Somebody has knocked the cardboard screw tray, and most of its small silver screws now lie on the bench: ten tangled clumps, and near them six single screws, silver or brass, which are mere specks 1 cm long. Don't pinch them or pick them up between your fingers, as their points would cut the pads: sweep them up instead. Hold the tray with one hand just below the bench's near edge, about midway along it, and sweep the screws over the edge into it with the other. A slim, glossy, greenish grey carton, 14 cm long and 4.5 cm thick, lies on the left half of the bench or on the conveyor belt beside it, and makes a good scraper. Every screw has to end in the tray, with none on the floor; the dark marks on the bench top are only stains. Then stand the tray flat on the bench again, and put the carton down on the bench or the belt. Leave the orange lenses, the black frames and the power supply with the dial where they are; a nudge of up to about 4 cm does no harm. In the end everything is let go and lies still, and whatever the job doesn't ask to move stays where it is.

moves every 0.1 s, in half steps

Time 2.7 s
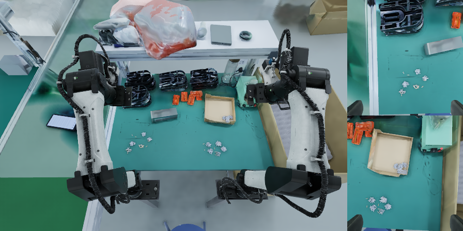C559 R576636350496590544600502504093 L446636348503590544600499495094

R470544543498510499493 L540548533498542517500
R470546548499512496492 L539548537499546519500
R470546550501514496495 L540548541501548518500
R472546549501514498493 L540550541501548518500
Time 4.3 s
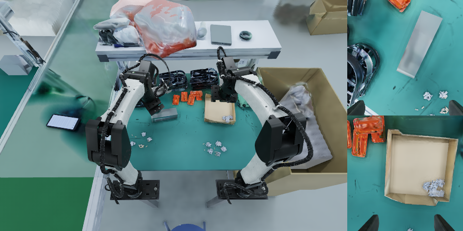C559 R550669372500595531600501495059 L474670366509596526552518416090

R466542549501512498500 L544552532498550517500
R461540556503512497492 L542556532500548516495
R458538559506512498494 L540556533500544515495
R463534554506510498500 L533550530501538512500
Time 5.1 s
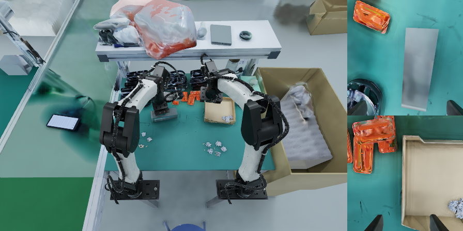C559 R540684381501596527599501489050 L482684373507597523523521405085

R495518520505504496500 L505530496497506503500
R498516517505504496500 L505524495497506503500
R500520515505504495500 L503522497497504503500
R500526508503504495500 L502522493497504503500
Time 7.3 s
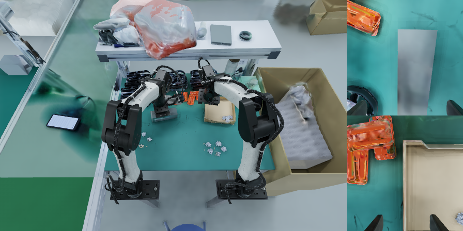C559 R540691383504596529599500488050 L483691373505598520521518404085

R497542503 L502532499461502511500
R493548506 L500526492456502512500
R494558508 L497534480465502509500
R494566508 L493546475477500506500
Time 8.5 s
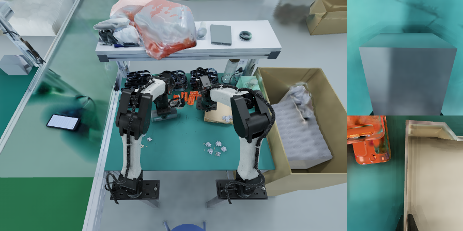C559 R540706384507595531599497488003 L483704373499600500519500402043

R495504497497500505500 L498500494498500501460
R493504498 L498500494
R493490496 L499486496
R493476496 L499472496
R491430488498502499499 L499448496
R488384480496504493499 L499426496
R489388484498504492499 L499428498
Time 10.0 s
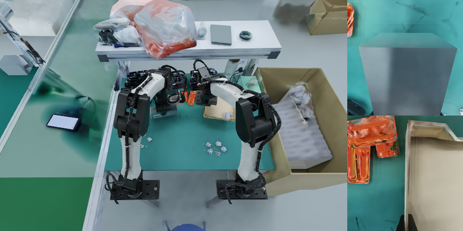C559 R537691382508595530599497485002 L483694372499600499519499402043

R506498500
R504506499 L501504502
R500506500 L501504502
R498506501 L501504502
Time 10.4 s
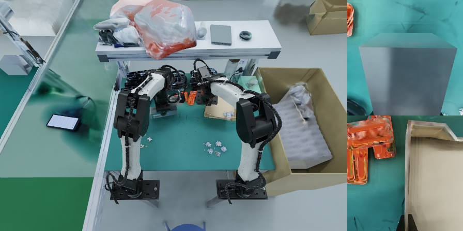C559 R538691382509595530599495485002 L483694372499600499519499402043

R498506501 L501504502
R498506501 L501504502
R498506499
R498506499
R498506501
R500506500
R500506500
R499506498
R497504490498496499500 L493504498500496500490
R495504483498492499500 L486504494500490500490
R489500461498484499500 L468504480501478502490
R484496442498478499500 L451504466503466503490
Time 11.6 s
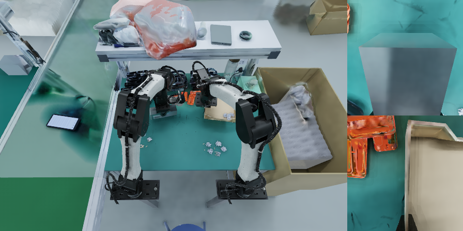C559 R537693378510596527599493489002 L482695370498600498522498402043

R478482434502472501500 L436502457504456505490
R473470439507470504500 L426496466510448506490
R472472441508468506500 L426496471512446507490
R472482443508466506500 L427500468512444507490
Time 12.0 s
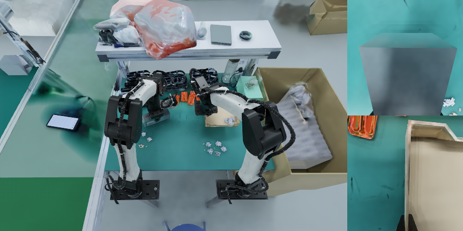C559 R535690366508596528599491503002 L472695362496600498541500409043

R473490439506466507499 L428502466510444508490
R470492438505464509499 L426504466510444508490
R467490439505464511499 L426504466510444508490
R467488441505464511499 L426504464510444508490
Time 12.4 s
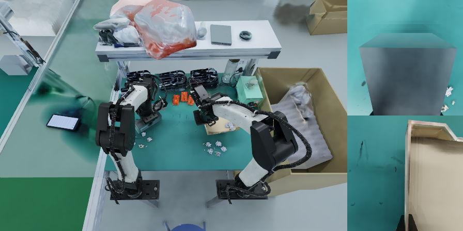C559 R533690355504596528597490520002 L462695356493600499562504421043

R467490439505464511499 L426504464510444508490
R466492437505466509499 L428504464510444508490
R466494435505466509499 L427506462510446508490
R466494435503466510499 L427506462508446508490
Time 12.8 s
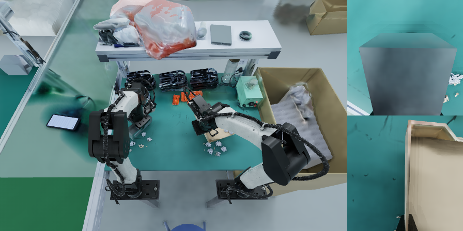C559 R530689343499596529592490537002 L452695349490600499579507439043

R469494434503466510499 L427506460509446510490
R471494433503466510499 L427506460509446510490
R472496429501466510499 L428508457509446510490
R472498429500466508499 L428508457509446510490
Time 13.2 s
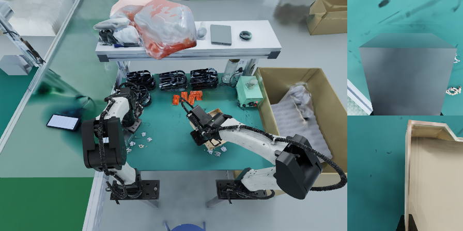C559 R527688332492595530585490552002 L442695343487599499591511459043

R474500426498468507499 L428508457509446510490
R479504423497468505499 L428508455509446510490
R484506419495468504499 L428508457507448511490
R490508418494468502499 L433510458507450511490
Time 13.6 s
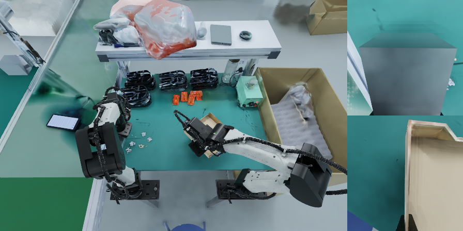C559 R522688321486594530575490566002 L432695336484599498597515483043

R492508417494468502499 L445518467506460509490
R494508417494468502499 L460526474506468509490
R494510410494466500499 L473536485506478507490
R495510406494466500499 L481542493506484507490
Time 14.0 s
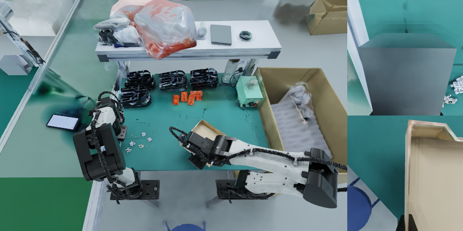C559 R520688308479594527560491580002 L427698333483599497598517495043

R499512419493474498499 L485540498504488507490
R502512423493476498499 L487536497504490505490
R501512421495476497499 L486536495501490504490
R503512429496480499499 L490532492499490504490
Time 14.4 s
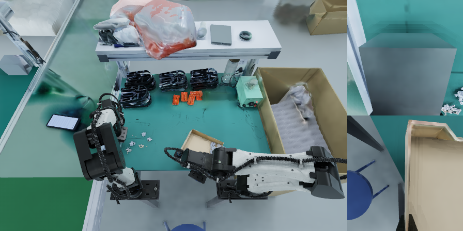C559 R517688295475595521542491590002 L427701333482598498598518496043

R503510429498480499499 L489528491499490502490
R501510429498480499499 L491524490499490502490
R501510435499482498499 L491522490499490502490
R502510433499482498499 L492522488497490503490
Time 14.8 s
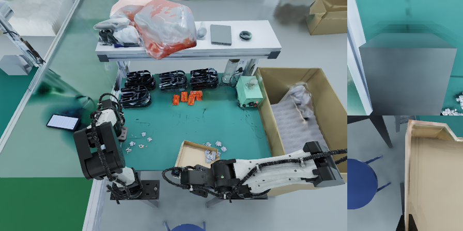C559 R516689282471595515526492596002 L427702334482598499598518496043

R500512432499482496499 L492522486497490503490
R500512440501484496499 L492516488496492501490
R497512437501482496499 L492508494
R490506432500480500499 L494506493
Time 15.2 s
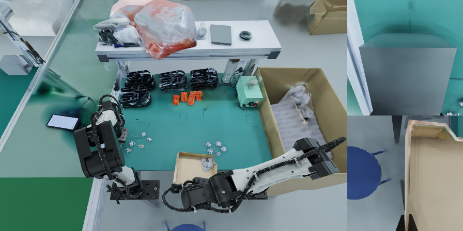C559 R517691271473596512510491599002 L426703333482598498598518499043

R485502438499482502499 L495506495
R478506444497488505499 L496506495
R473512445496494507499 L496506495
R472534443496498509499 L496506495
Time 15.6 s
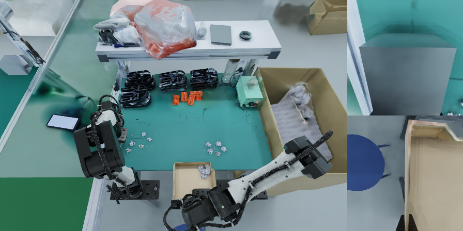C559 R517694262475596510497489599002 L426703333482598498598518500043

R472550441494502510499 L498506494
R473546455495506512499 L499506496
R481562474494508510499 L499506496
R484574488494510510499 L499506496
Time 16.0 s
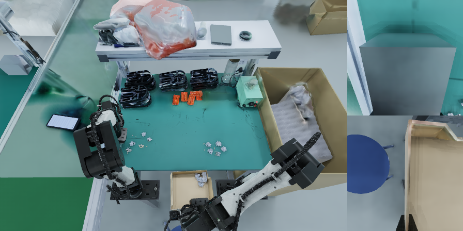C559 R516702256474596509495489599002 L426703333482598498598518500043

R485590492496508507499 L499506496
R485568490494506510499 L499506496
R478564487493506512499 L499506496
R475562486492506515499 L499506496
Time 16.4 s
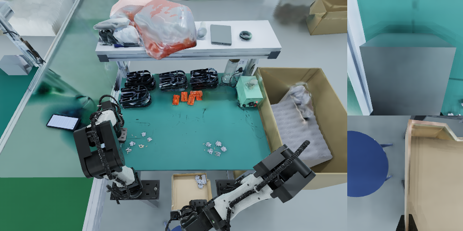C559 R516714256474596510496489599002 L426703333482598498598518500043

R481568491494506510499 L499506496
R485558500494506510499 L499506496
R482544503493506512499 L499506496
R482526503493506512499 L499506496
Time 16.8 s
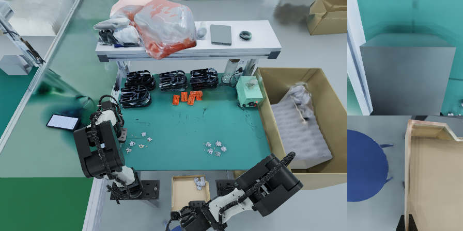C559 R516723256474596509496489599002 L426703333481598498598519500043

R485514512494504510499 L499504496
R487504520496504507499 L499504496
R493502527 L499504496
R496498524 L499506496
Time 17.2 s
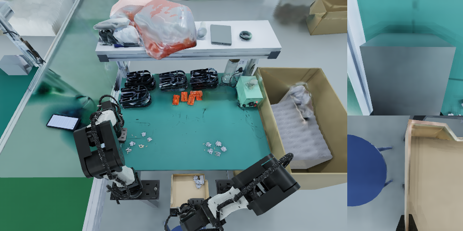C559 R515725259472596510499489599002 L426703333481598498598519500043

R497496518 L499504496
R494492516495498505499 L499504496
R495492514495498504499 L499504496
R498494515 L499504496
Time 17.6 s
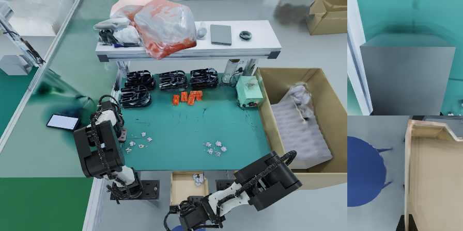C559 R514723260471595508499491600002 L426703333481598498598519500043

R500498516 L499504496
R503500518 L499504496
R505502517 L499504496
R505502517 L499504496
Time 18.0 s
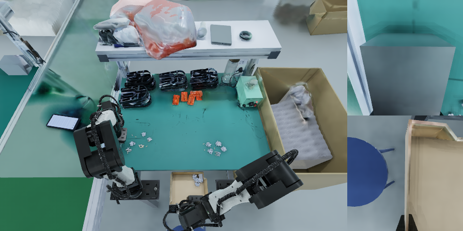C559 R514723260471596506499493600002 L426703333481598497598519500043

R505502517 L499504496
R505502517 L499504496
R505502517 L499504496
R505502517506500500500 L499504496
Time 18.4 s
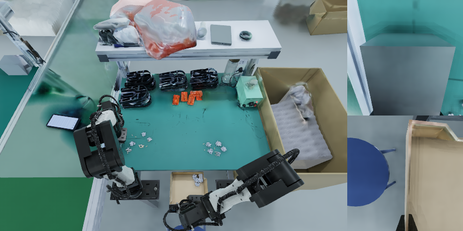C559 R514723260470595505499495600002 L426703333481598497598519500043

R505504517506500500500 L499504496
R505504517508500500500 L499504496
R505504517508500500500 L499504496
R505502517508500500500 L499504496
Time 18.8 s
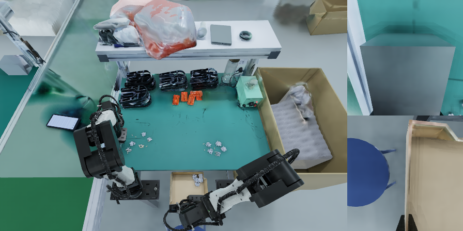C559 R514723260470595504498495600002 L426703333481598497598519500043

R505502517508500500500 L499504496
R505502517508500498500 L499504496
R505502517508500498500 L530504496500502500506
R505502517508500500500 L559506496
R505502517508500500500 L586506495
R505502517508500500500 L581508494501500496500
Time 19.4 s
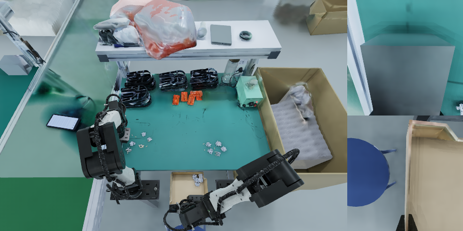C559 R514723260470595504498495600002 L429703334473596498596527500044

R505502517508500498500 L597510492501500487500
R505502517508500498500 L608512487497498482500
R505502517508500498500 L629514486494500479500
R505502517508500500500 L611514480492500477500
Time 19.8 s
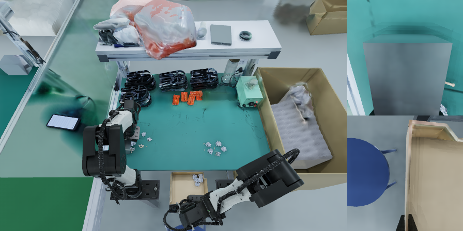C559 R514723260470595504498495600002 L439703337469595503595531500044

R505502517508500500500 L610514472487496477500
R505502517508500500500 L613514465485496475500
R505502517508500498500 L631512464483498476500
R505502517508500498500 L612512463482498474500
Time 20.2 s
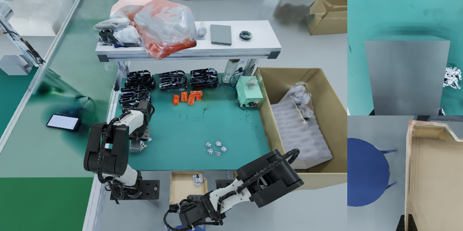C559 R514723260470595504498495600002 L450703338468594506595532501044

R505502517508500498500 L614512461481496474500
R505502517508500500500 L618512462480496472500
R505502517508500500500 L637512463481498474500
R505502517508500500500 L616512462480498472500
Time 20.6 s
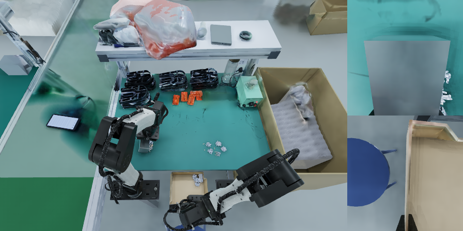C559 R514723260470595504498495600002 L462703338467594506595533501045

R505502517508502498500 L616512460480496472506
R505502517508502498500 L620510461480494472500
R505502517508502500500 L635510463481496474500
R505502517508500500500 L617510464481498474500
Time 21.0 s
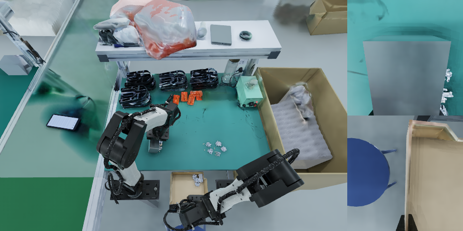C559 R514723260470595504498495600002 L473703337468595506595532501045

R505502517508500500500 L615510464481496474500
R505502517508502500500 L619508465481494476500
R505502517508502498500 L636508467481496476500
R505502517508500498500 L615508466483498478500
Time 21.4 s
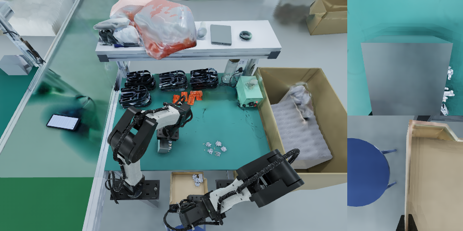C559 R514723260470595504498495600002 L485704337469595505595531501045

R505502517508500498500 L613506465483496478500
R505502517508500500500 L616506468484496479500
R505502517508500500500 L633506470484498479500
R505502517508500498500 L611506467484498479500
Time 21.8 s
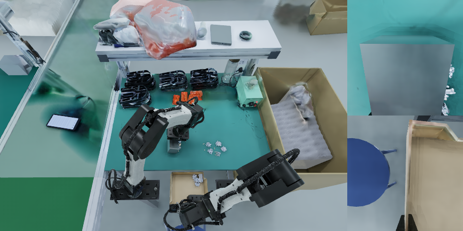C559 R514723260470595504498496600002 L497704337470595504595530501045

R505502517510502497500 L578458468487498477500
R505502517510500497500 L550412472491498475500
R504502515508500500500 L571422470491500474500
R502502516508500500500 L589436467491502475500
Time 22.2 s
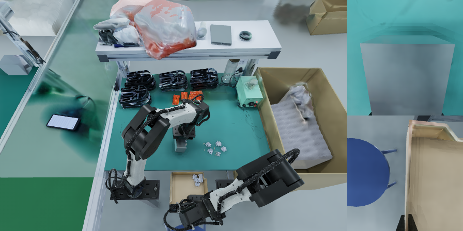C559 R514723260470595504498496600002 L505700337479598503598521503044

R502502516508502500500 L602462462490504478500
R505502517508502500499 L574474461488502485500
R505502517508500498500 L572482462486500487500
R505502517510502497500 L579480462488500485500
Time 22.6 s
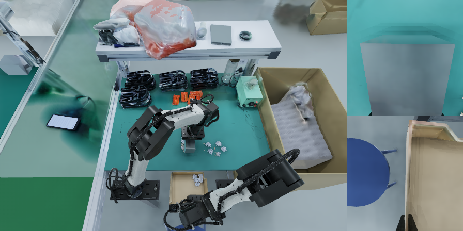C559 R514723260470595504498496600002 L516699335486599503599514502044

R505502517510500497500 L596474463491502482500
R504502515508500500500 L607472460490502480500
R502502516508502500500 L609474460490502478500
R502502516508502500500 L604474463490500478500
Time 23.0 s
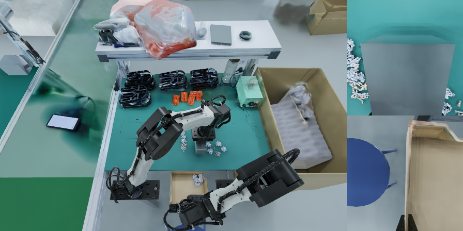C559 R514723260470595504498496600002 L530699333493600503600507501044

R505502517508500500500 L604474463490500478500
R505502517508500498500 L610474464491502475500
R505502517510502497500 L610474464491502475500
R505502517510500497499 L614472463493502475500
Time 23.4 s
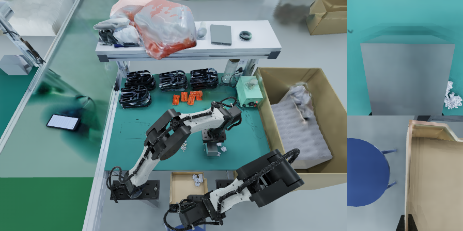C559 R514723260470595504498496600002 L543700331500600502600500502044

R504502515508500500500 L617470464493502473500
R502502516508502500500 L617470464493502473500
R502502516508502500500 L616470462493504473500
R505502517508500500500 L612470463493504473500
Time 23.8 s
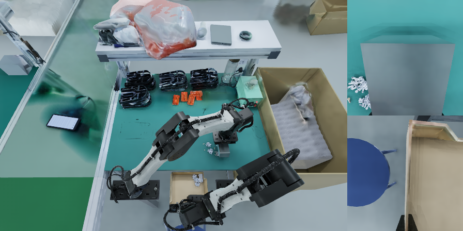C559 R514723260470595504498496600002 L557700330508600502600492502044

R505502517508502500499 L604470463493504475500
R505502517510502497499 L588470464492504477500
R505502517510502497499 L565482466493504481500
R505502517508500498499 L547494468492504486500
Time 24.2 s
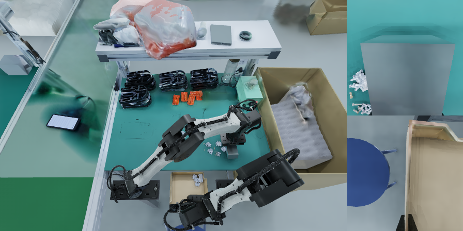C559 R514723260470595504498496600002 L565700329514599502599486503044

R502502516508500500500 L540500471492504488500
R502502516508500500499 L535504470491506490500
R502502516508502500499 L533504468492506492500
R505502517508502500499 L530502467492506492500
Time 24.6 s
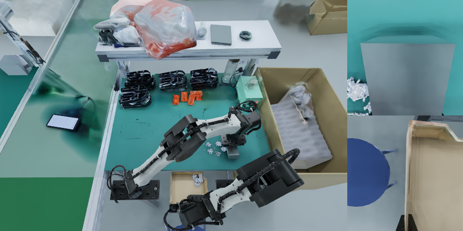C559 R514723260470595504498496600002 L566703329514599502599486504044

R505502517510500497499 L530502467492508492500
R505502517510502497500 L530506465492508492500
R505502517510502497499 L530508465492508492500
R502502516508502500500 L528506465492508492500
